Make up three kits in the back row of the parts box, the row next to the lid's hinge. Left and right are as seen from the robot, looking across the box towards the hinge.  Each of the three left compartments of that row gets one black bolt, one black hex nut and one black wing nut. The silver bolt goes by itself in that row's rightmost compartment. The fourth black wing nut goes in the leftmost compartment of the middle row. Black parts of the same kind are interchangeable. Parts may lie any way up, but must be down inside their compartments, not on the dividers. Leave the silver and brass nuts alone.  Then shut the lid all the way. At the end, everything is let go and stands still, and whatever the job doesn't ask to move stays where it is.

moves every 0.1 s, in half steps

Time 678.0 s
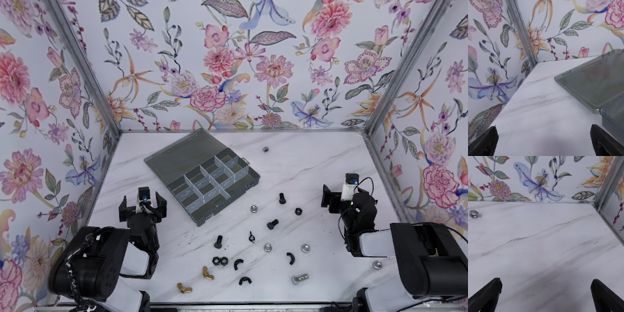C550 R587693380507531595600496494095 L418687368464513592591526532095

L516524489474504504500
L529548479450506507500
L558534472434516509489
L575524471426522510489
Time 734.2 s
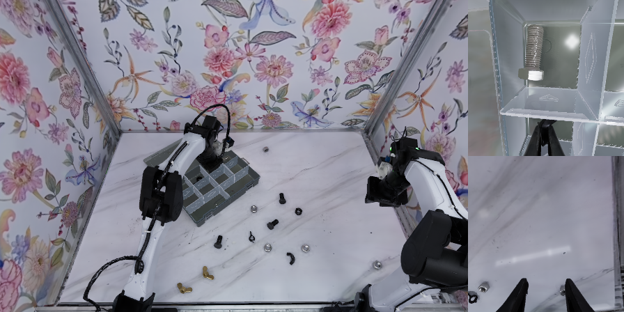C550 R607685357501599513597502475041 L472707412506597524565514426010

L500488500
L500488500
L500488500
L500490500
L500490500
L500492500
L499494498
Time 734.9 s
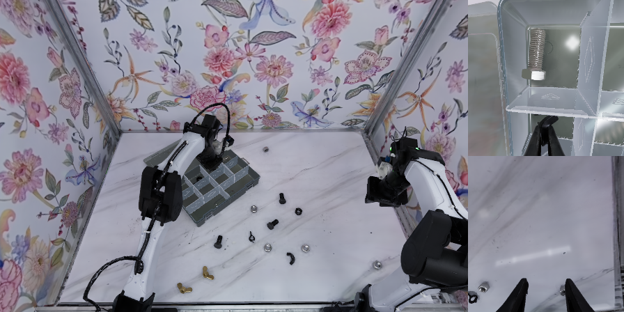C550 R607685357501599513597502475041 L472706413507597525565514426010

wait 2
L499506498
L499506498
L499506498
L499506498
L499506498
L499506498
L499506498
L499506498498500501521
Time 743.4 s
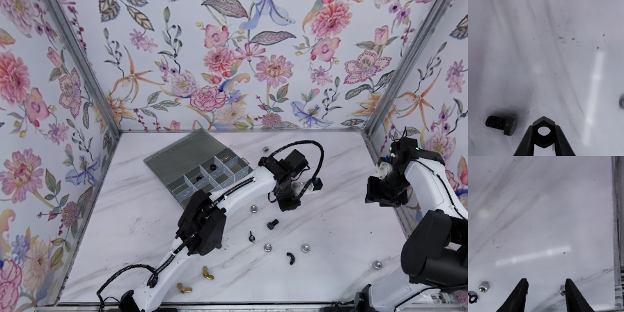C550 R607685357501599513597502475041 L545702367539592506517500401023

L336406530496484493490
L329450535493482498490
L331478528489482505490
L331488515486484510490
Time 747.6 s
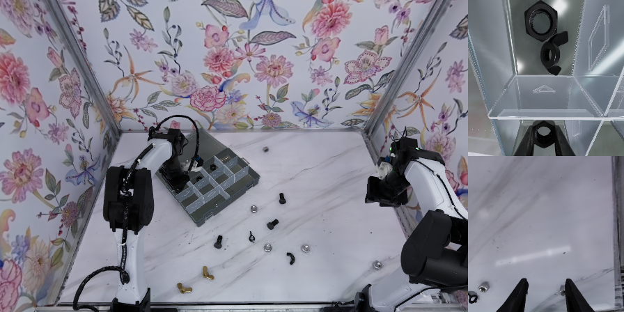C550 R607685357501599513597502475041 L443707387499600499565500424023

L500498500500500500511
L501498502500500500508
hold
hold
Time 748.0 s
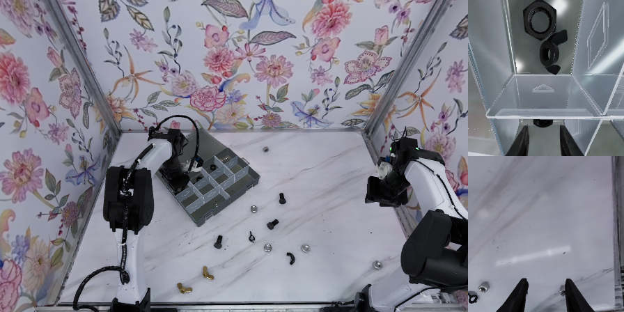C550 R607685357501599513597502475041 L443707386499600499565499424033

L501498504
L500466492498498501500
L498436478494496502500
L510386472498484501500
L522346470504474501500
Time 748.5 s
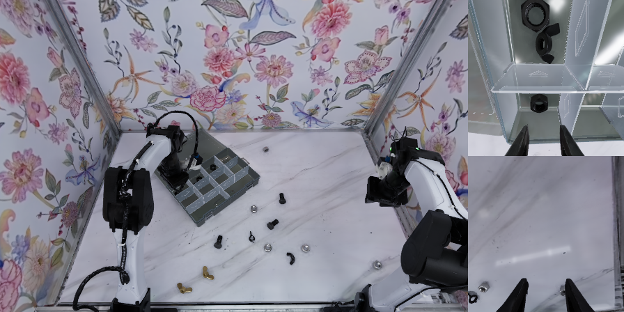C550 R607685357501599513597502475041 L443700385499600496567498426033

L556336458510454499500
L586346445512438498500
L615394424506428498500
L630434417503420497500
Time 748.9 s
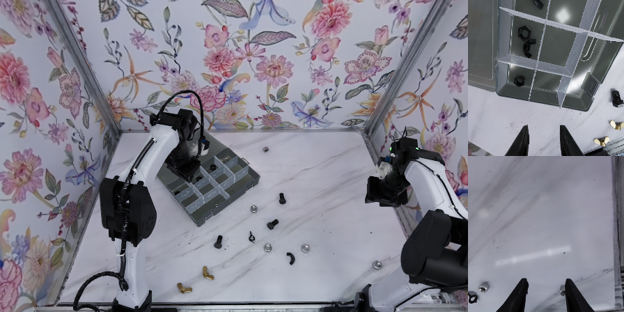C550 R607685357501599513597502475041 L455679379499600503580502440033

L636474416500414494500
L636496418500410494500
L633522421500408492505
L633540429503408491505
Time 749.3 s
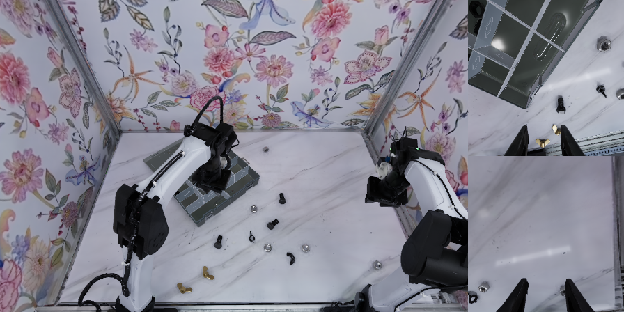C550 R607685357501599513597502475041 L481679362498600500596502474036

L631560434503414491505
L630570438507418488500
L619582444505428488500
L611596446503434491500
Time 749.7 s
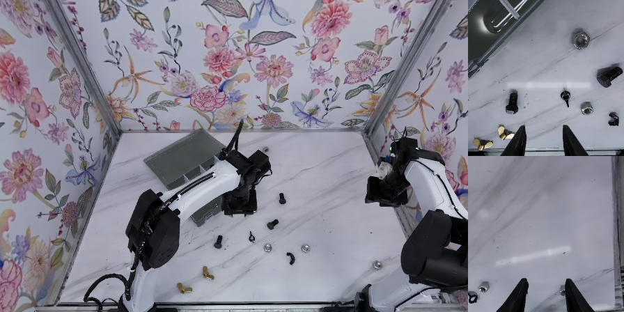C550 R607685357501599513597502475041 L500690349500600501600500505039

L583592456499452496500
L557588462496468501500
L529560479496478501500
L514534490498484501500
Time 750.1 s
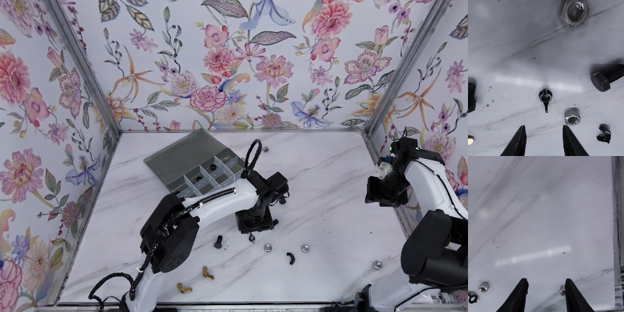C550 R607685357501599513597502475041 L509701342499600500599501517039

L506518500499488498500
L502516499498492501500
L499516498496494501500
L499516496496496501500
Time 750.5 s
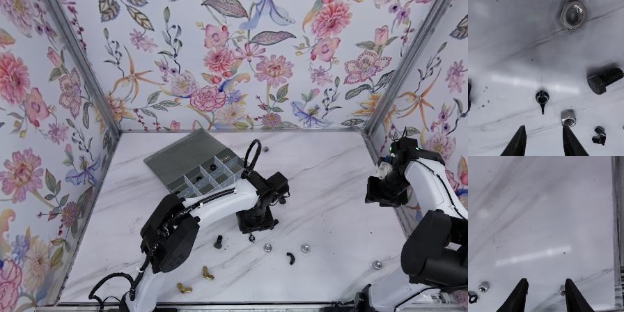C550 R607685357501599513597502475041 L510701343500600501598500520039

L499516496
L497514497
L499508498
hold
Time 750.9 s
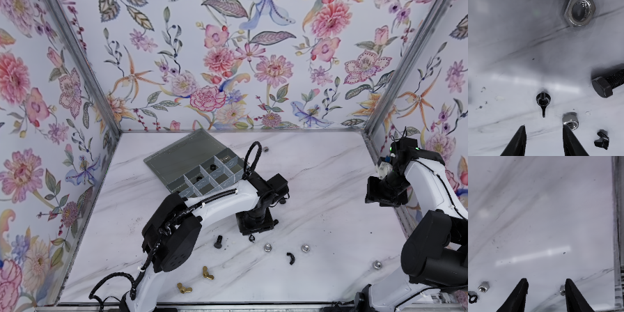C550 R607685357501599513597502475041 L509703342499600499598501521039

hold
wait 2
L503520503501500498500
L508542506503500497500
L506554505
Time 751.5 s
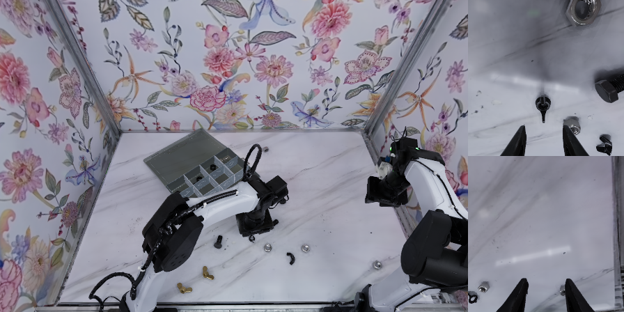C550 R607685357501599513597502475041 L509705342500600499598500521039

L505552503502500499500
L505538503
L505526503
L502518501502500499500
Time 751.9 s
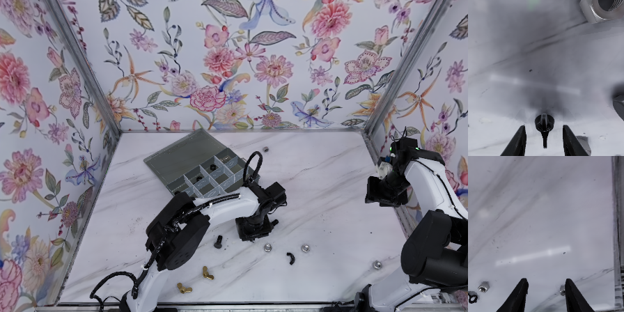C550 R607685357501599513597502475041 L509713342499600499598501521039

L500514500
L500510500
L499506498
hold
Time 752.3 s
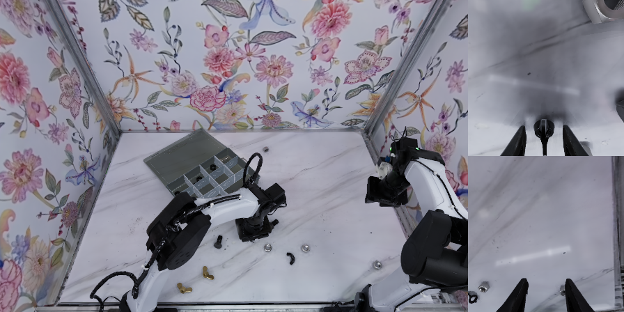C550 R607685357501599513597502475041 L509714342500600499598501521039

hold
hold
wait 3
L499500502501500502461
L499500502501500502461
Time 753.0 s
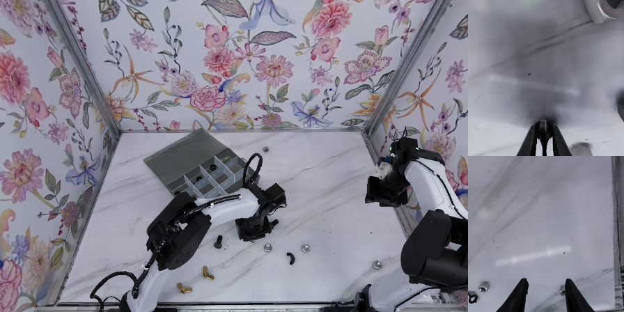C550 R607685357501599513597502475041 L509714342499600499598501521019

L499500502500500500483
L501498502500500500482
L501500502500500500482
L487464491496500507490
L475430480491500511490
L474380495494500508490
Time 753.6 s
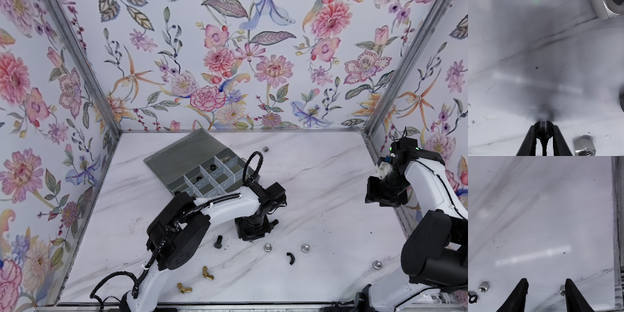C550 R607685357501599513597502475041 L508713341497600497598504521019

L473344514500498500490
L437368554505490494490
L396406585508482491490
L357446595505476494490
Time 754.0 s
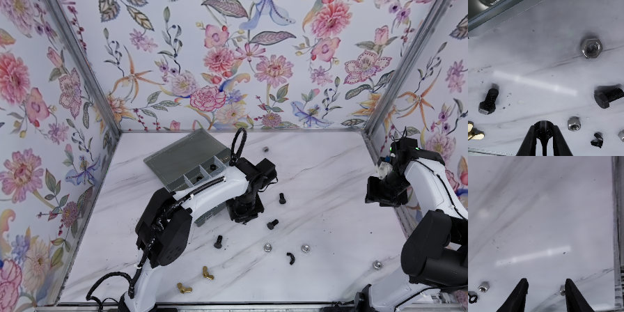C550 R607685357501599513597502475041 L499696352499600498595502531019

L346472594503476497490
L352478584502480499490
L360474584504482499490
L363470587504480499490
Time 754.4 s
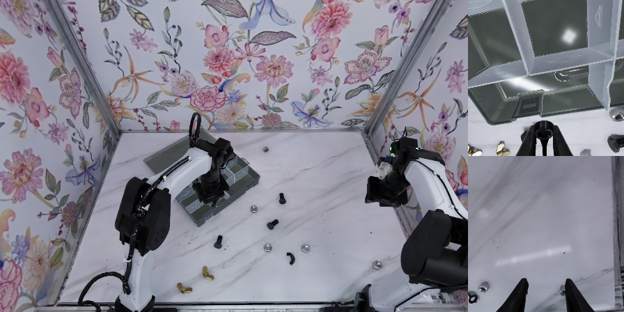C550 R607685357501599513597502475041 L473696367498600496587503549019

L364470591504480499490
L376476594506480498490
L386488586504482499490
L414506569504488499490
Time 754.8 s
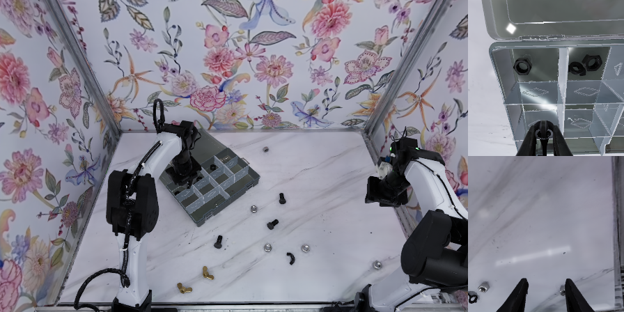C550 R607685357501599513597502475041 L452695383500600498578501563019

L437518561508492498490
L467532535508498500490
L491540526508502500490
L503540516508506500490
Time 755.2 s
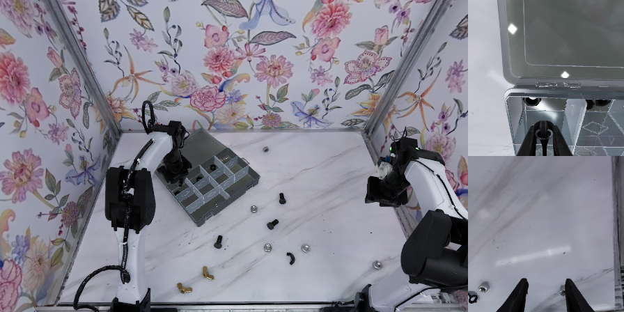C550 R607685357501599513597502475041 L445701387500600498574501567019

L502542508504506499490
L504536505504506499490
L504530505504506499490
L504522505
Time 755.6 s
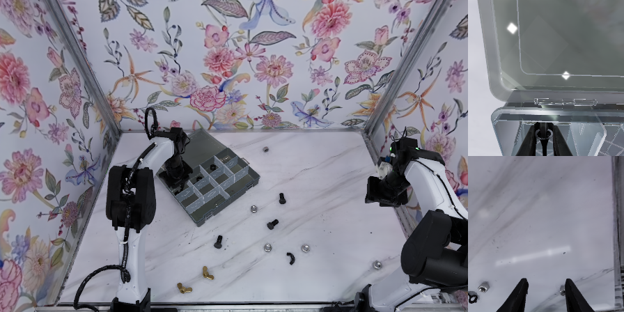C550 R607685357501599513597502475041 L445707387500600498575502567019

L503518503502504499490
L503510503
L503506503
hold
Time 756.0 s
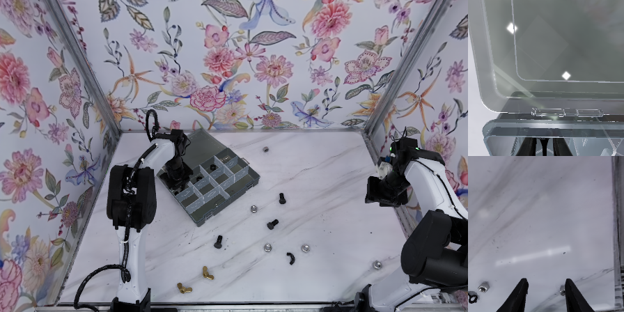C550 R607685357501599513597502475041 L445709387500600498575502566019

hold
hold
hold
L502498499502504499514
L502496499502504499511
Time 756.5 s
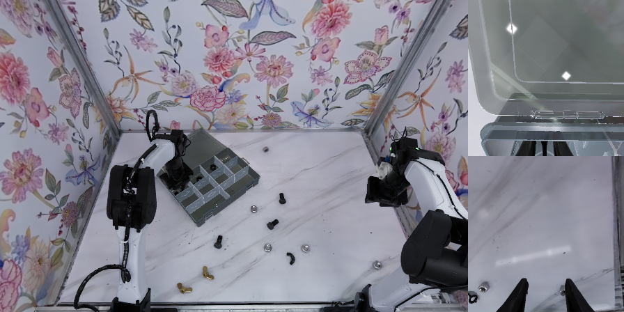C550 R607685357501599513597502475041 L445710387500600498575502566025

L502496499502504499509
L502492501
L502492501
L501492502
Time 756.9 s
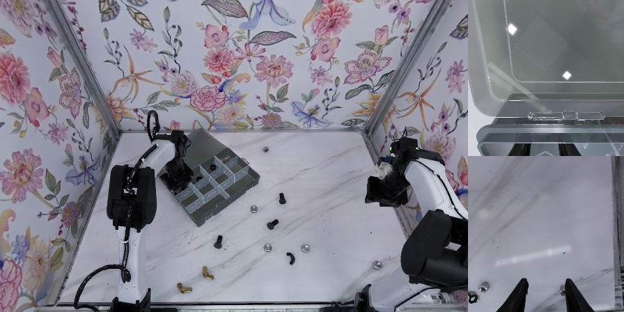C550 R607685357501599513597502475041 L445710387500600498576502565030

L499458490498498501500
L497424476494498502500
L510372472500498500500
L523326472508500500500
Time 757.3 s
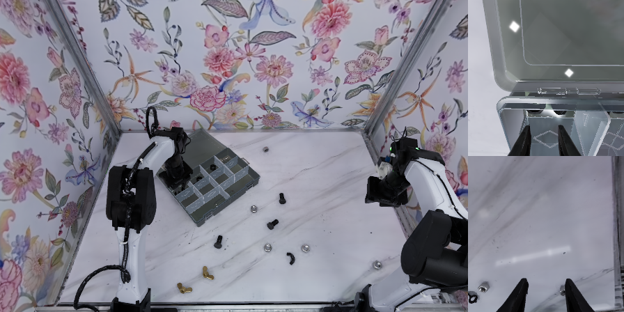C550 R607685357501599513597502475041 L446702385499600496577503564030

L558318464514502498500
L583334448516504497500
L611390425508506498500
L627432414501508498500
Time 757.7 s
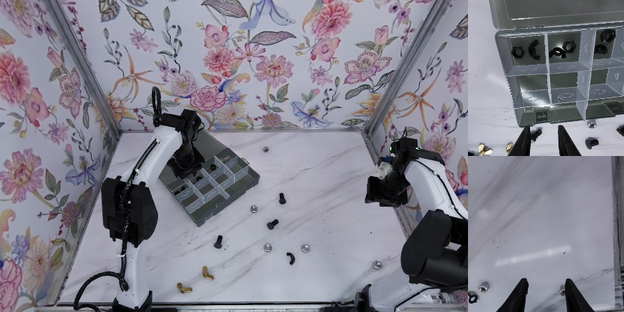C550 R607685357501599513597502475041 L458680380501600505581496558030

L631466409498508499500
L633482406498508499500
L630490405498506499505
L631490407498506499505
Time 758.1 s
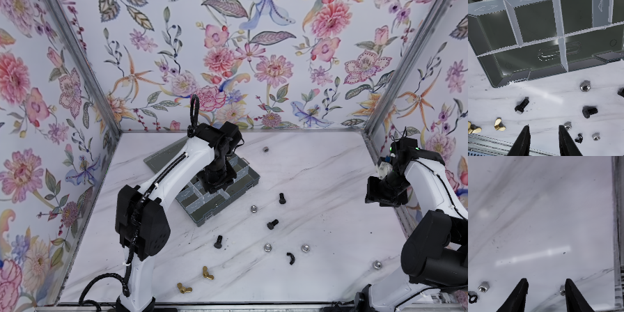C550 R607685357501599513597502475041 L486677362502600503589497546032

L632500410499506498505
L634510416499506498500
L633532423499506498500
L635554428498506501500
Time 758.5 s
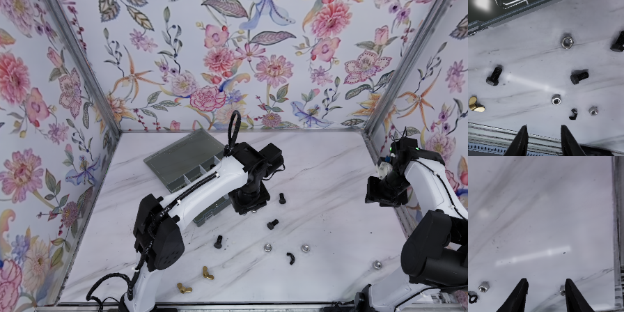C550 R607685357501599513597502475041 L508679346503600503594496535036

L629576430497506503500
L631582434497506503500
L623588436496506501500
L618590440496506501500
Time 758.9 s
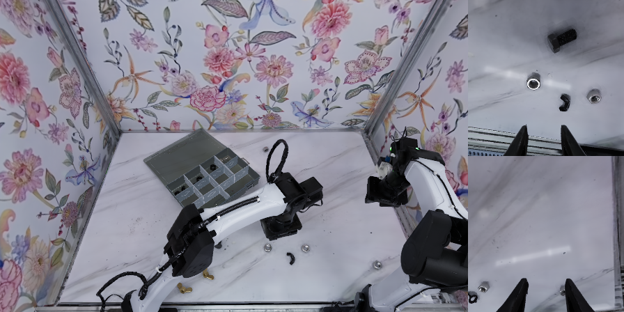C550 R607685357501599513597502475041 L529693332500600500597500525036

L594578453498504501500
L577564464498504501500
L543536483
L522516496
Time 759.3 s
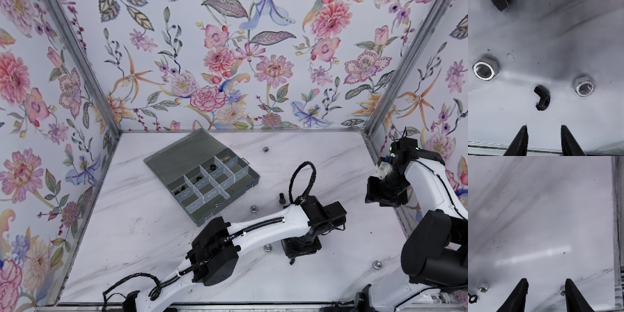C550 R607685357501599513597502475041 L541702325499600500598501518036

L503504503498492501500
L502502506498492501500
L500502506498492501500
L500504506498492501500
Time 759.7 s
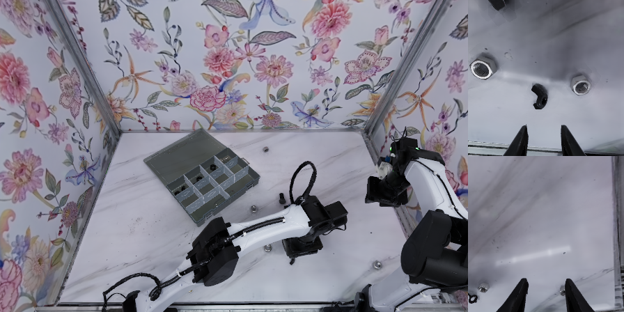C550 R607685357501599513597502475041 L541702325500600501598499519036

L497508503497494503500
L497508503497496503500
L496506501
hold
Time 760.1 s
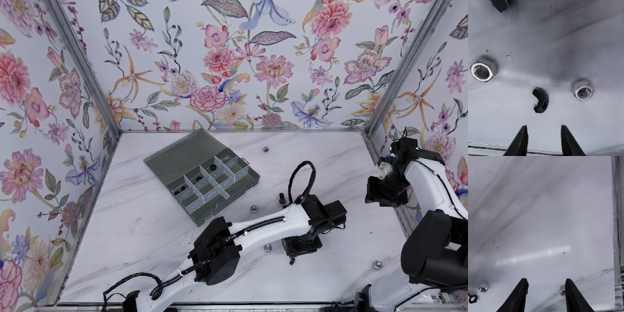C550 R607685357501599513597502475041 L541703326499600500598501521036

hold
hold
hold
L506520500501500496500
L514542504502500493500
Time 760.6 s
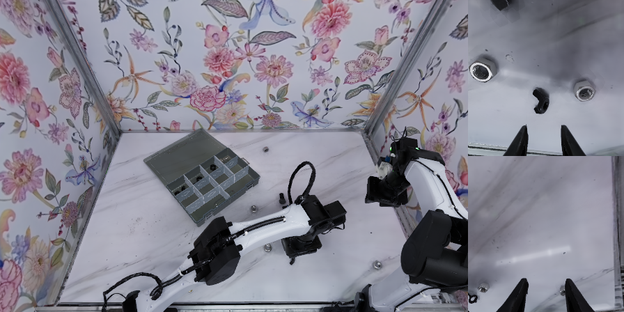C550 R607685357501599513597502475041 L541705326498600499598502522036

L509550503503500495500
L511540503504500493500
L511526503504500493500
L509518503502500493500
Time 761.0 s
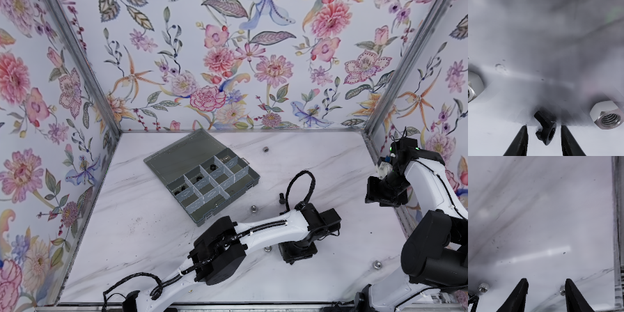C550 R607685357501599513597502475041 L540713325497600498598503522036

L509506503502500493500
L507504502
hold
L502498501
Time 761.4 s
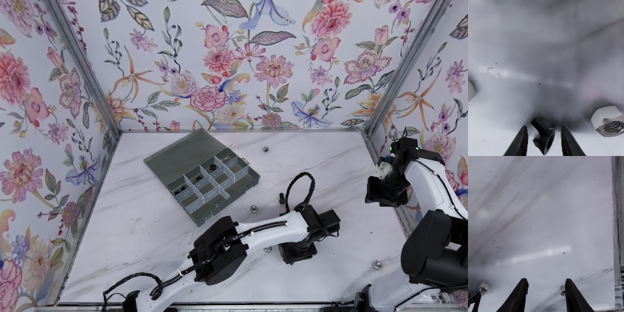C550 R607685357501599513597502475041 L540715325498600498598503522036

L504494501
L502494501
L502494499
L502494499
L502494499
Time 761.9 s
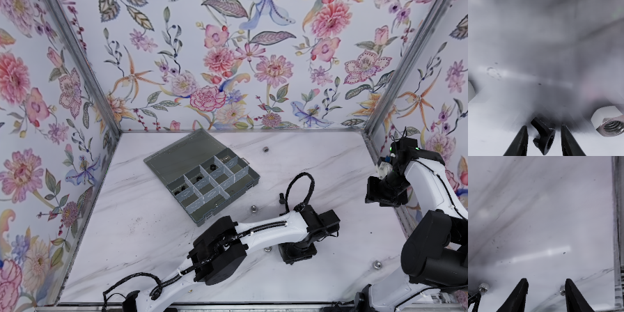C550 R607685357501599513597502475041 L540715325498600498598502522036

L502494501
L502494501
L502494501
L502494499
L502494499
L502496499
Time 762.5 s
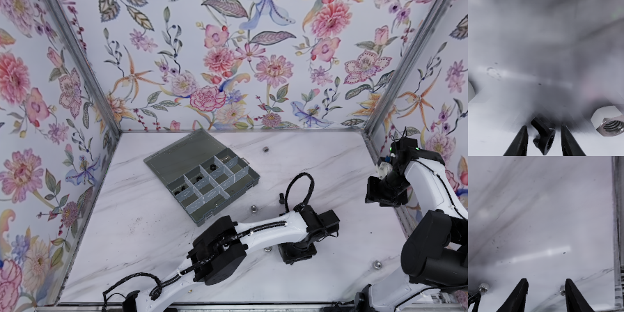C550 R607685357501599513597502475041 L540715325499600499598502522036

L502496499502500499465
L502496499502500499465
L500494500500500500484
L500496500501500502484
L500494500501500502484
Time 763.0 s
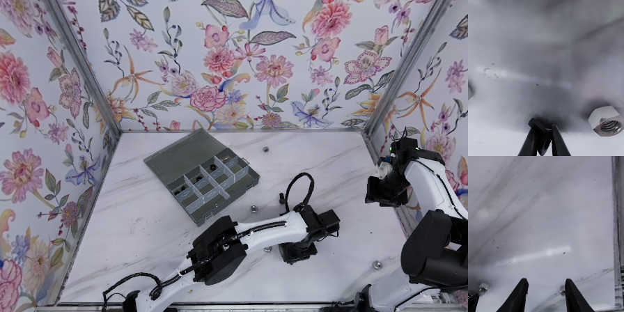C550 R607685357501599513597502475041 L540715326499600499598501522017

L491462497
L484428494
L490374501504502493490
L500332508509502481490
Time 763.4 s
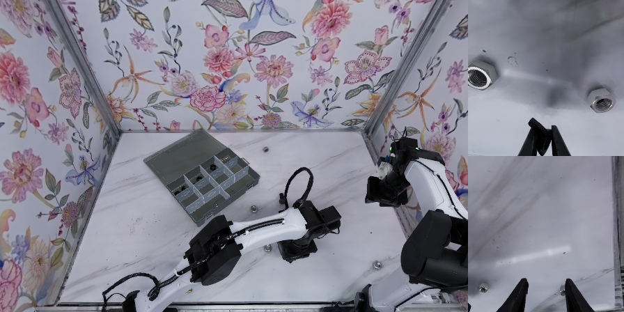C550 R607685357501599513597502475041 L539705325500600499598500522017

L462360541509496481490
L414410569506488486490
L362472589500482500490
L350508599497480505490
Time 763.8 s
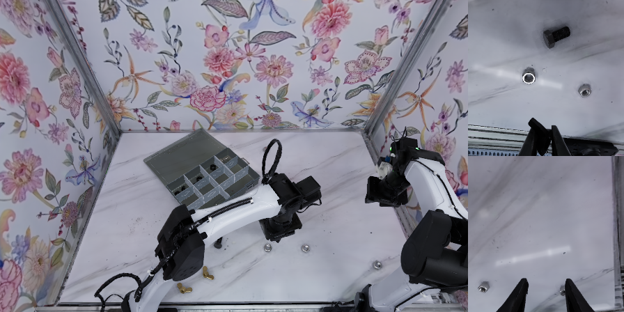C550 R607685357501599513597502475041 L523688335506600502594493532017

L357518593497484505490
L365514586497488503490
L366506584498490501490
L363504585498490501490
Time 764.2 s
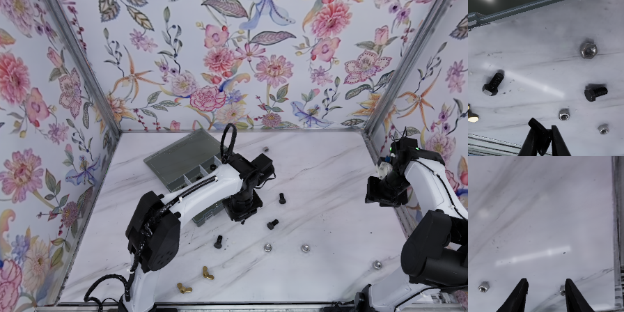C550 R607685357501599513597502475041 L498689349502600500589498546017

L360504584499490502490
L360506582497490503490
L360508582497488505490
L357510580497488505490
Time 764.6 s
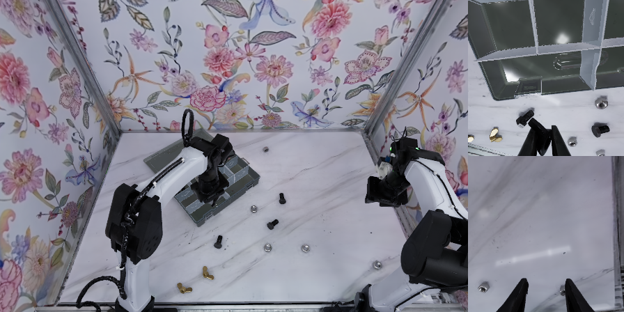C550 R607685357501599513597502475041 L474689364502600500581498558017

L372516580499488504490
L387524584503490503490
L434558566503496503490
L468590545501500504490
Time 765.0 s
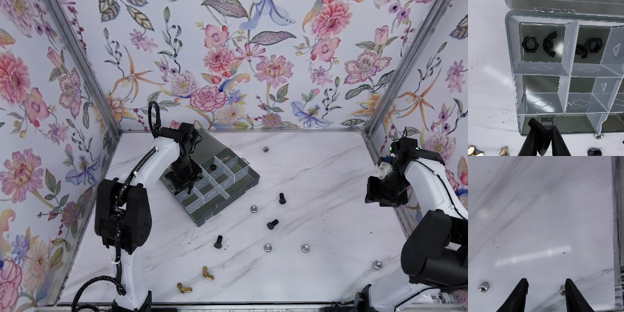C550 R607685357501599513597502475041 L456690375502600503574497567017

L496602522499506504490
L503602510497508503490
L501588510497506503490
L501578510497506503490
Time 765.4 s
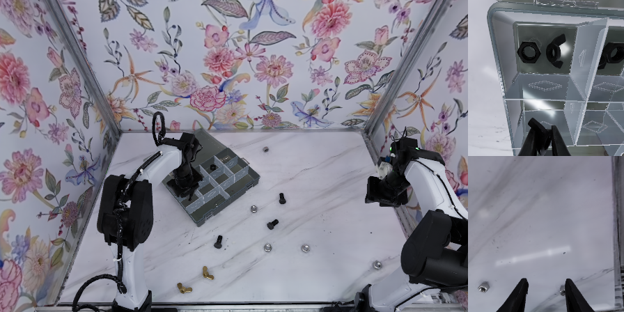C550 R607685357501599513597502475041 L455700375502600501574498567017

L500570508497506503490
L501566504497506503490
L500560500495506504490
L499554498493506504490
